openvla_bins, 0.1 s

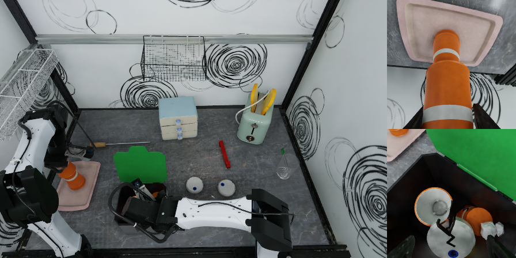R -160 269 772, -38 11 92, 80 -46 38, 85. L -492 126 823, -31 67 68, 18 74 -65, 54. Camera 895, 1 -63 -77

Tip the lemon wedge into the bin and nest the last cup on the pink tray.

128 126 126 128 128 128 244 127 130 132 130 127 129 85
